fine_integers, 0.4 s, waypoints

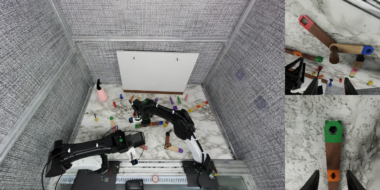R 286 39 50, 1 0 -100, 99 15 1, 45. L 122 133 126, 40 -6 -92, -32 93 -20, 43. Camera -124 59 886, 64 0 -77, 0 -100 0
28564,3850,4987,20503,23746,117,4527,12174,13304,12612,-5042,26982,-1879,4321

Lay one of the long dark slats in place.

28636,3869,2540,20575,23813,89,4402,12174,13304,12612,-5042,26973,-1879,4352
